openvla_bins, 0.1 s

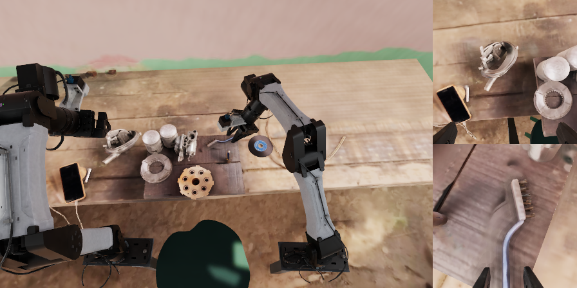R 57 -27 902, -51 65 56, -46 -76 46, 33. L -346 -47 675, 3 5 100, 100 3 -3, 95. Camera 872, 0 -50 -86

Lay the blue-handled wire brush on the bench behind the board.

128 128 128 128 128 128 76 128 128 128 128 128 128 255
